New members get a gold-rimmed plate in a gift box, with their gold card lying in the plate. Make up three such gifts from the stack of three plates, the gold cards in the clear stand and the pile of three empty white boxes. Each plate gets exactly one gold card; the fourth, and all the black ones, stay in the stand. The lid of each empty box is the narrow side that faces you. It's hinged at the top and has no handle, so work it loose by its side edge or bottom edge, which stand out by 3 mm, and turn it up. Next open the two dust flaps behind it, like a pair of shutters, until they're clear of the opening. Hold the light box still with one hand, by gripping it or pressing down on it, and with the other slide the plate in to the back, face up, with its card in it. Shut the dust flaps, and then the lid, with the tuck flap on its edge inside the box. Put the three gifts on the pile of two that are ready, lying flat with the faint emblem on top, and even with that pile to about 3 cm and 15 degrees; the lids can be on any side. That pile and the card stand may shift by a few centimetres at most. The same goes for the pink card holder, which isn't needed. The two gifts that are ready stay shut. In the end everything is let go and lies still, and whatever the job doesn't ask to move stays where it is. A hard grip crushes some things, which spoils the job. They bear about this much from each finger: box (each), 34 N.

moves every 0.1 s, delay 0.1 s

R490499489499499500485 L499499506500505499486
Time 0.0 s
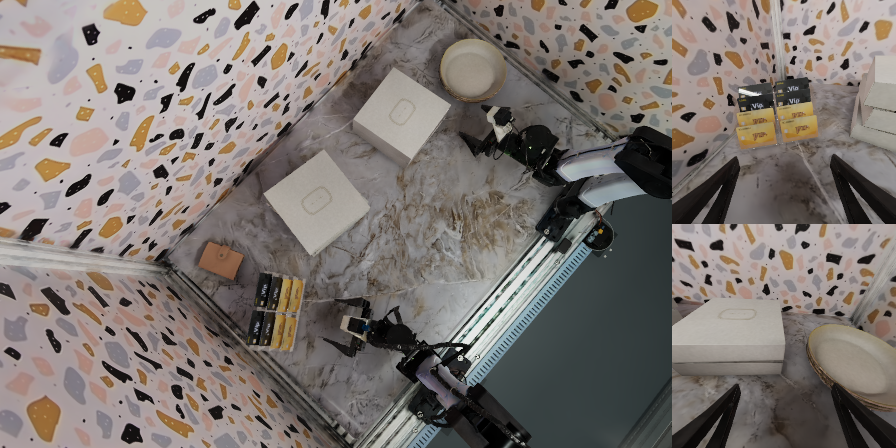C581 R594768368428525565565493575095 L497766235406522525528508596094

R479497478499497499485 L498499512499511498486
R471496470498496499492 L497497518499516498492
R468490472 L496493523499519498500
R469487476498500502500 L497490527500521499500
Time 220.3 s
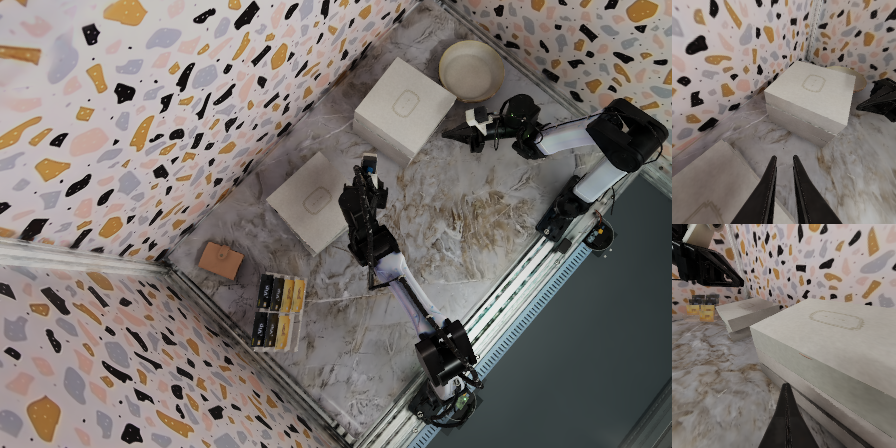C581 R573765356402517494495506600000 L523746329512545589599497488017

R493502499 L520497543505504500500
R493503500 L518499536504504500500
R493503499 L520501535503504500500
R493503499 L519500537503504500500
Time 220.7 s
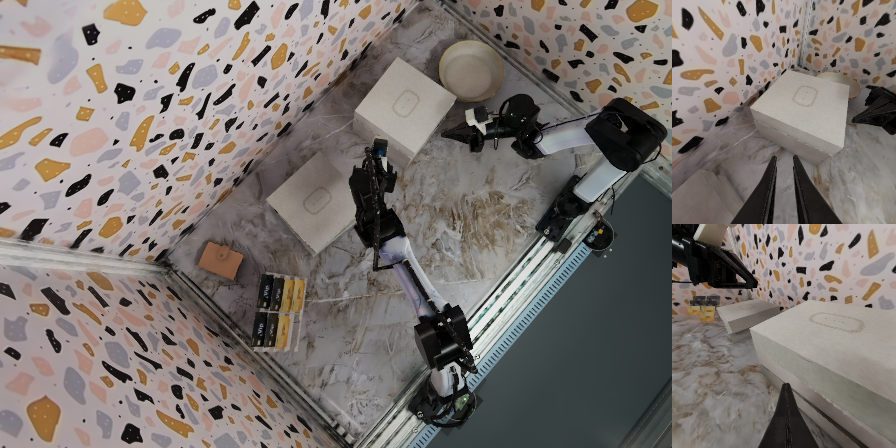C581 R572765356402516493494506600000 L529746339517542589598497482017

R495503499 L522500542504505500500
R497502500 L521503534502504499500
R499501501 L523509533500504499500
L523510534500504499500
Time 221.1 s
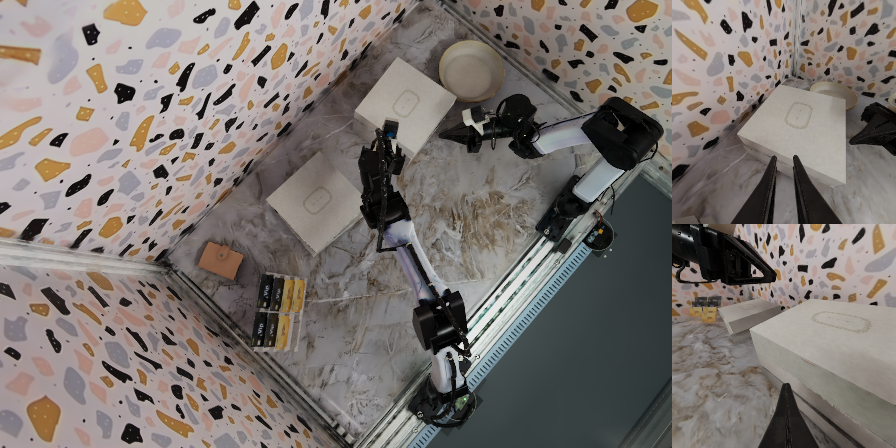C581 R571766355402516492493508599000 L535744350522538590597499477017

L524509539501505499500
L520511529500504498500
L515523519498502498500
L509531510497501498500
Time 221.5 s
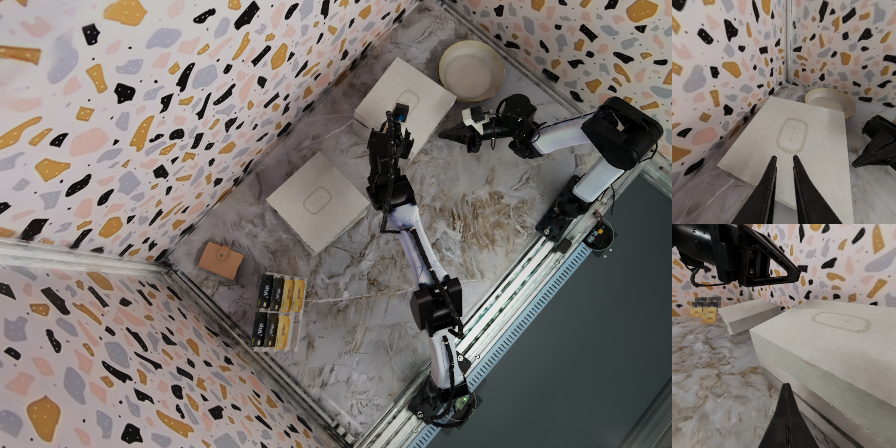C581 R571766355402516492493508599000 L541744360526535590596500472017

L506530508
L504530507
L504529506
L504528506
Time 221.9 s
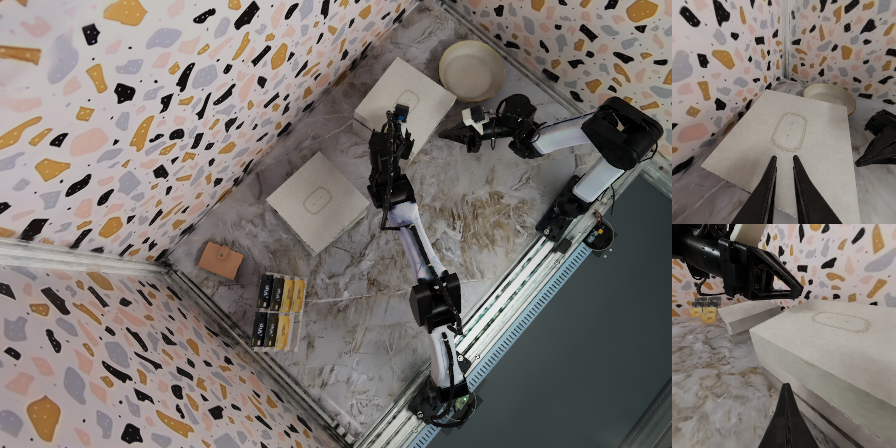C581 R571766355402516492494508599000 L541750360526537589596499472017

L504524506
L504522505
L504521504
L504522504
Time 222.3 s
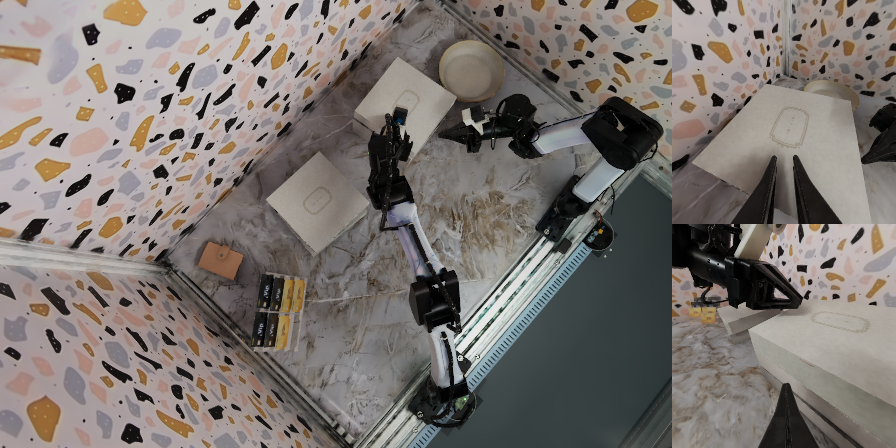C581 R571766355402516493494508599000 L541754360526537589596499472017

L503522503
L503521503
L503519503
L503516504
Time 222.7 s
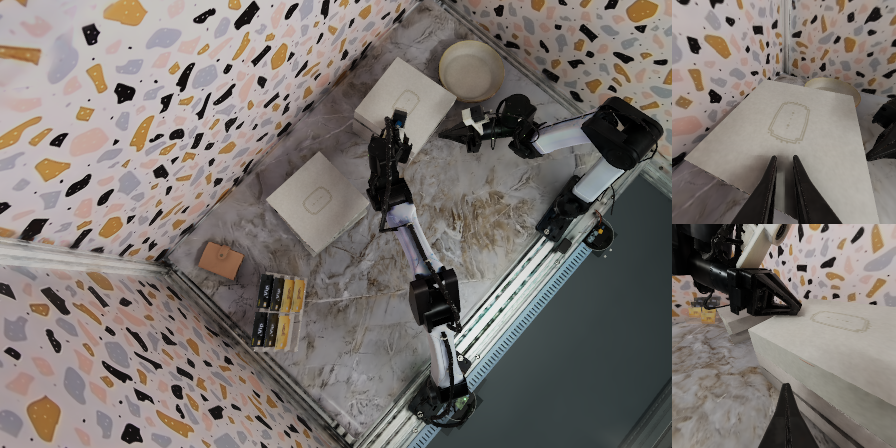C581 R571766355402517493494508599000 L541756360526536590596499472017

L503516503
L503516503
L503516503
L504516503
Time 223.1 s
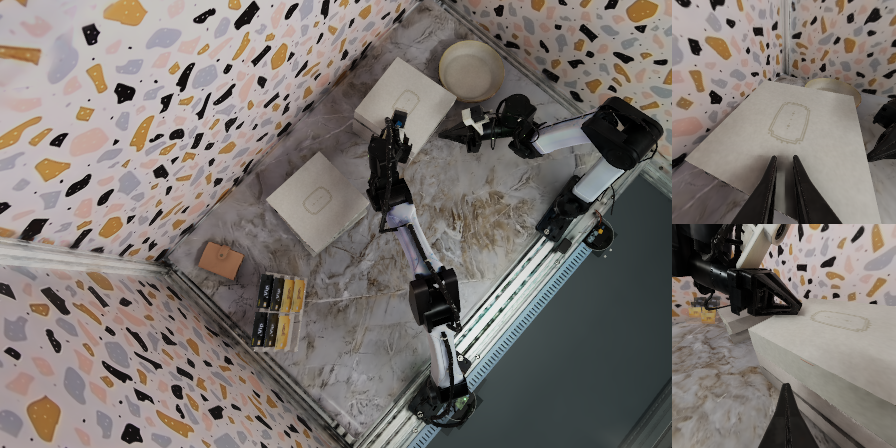C581 R571766355402517493494508599000 L541756360526535590596499472017

L503515503
L504515501
L503516500497500499500
L503516499496500499500
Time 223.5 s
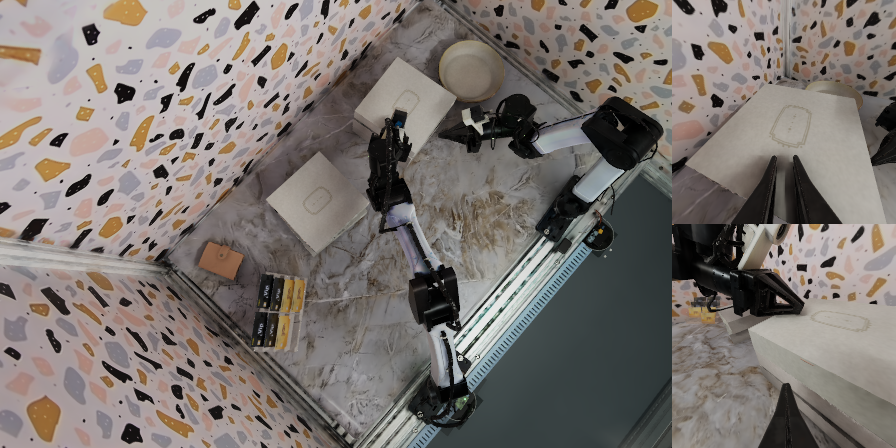C581 R571766355402517493494508599000 L541756361526533591596500473017

L503516498496500499500
L503515498495500499500
L503515498495501499500
L502515498495501499500
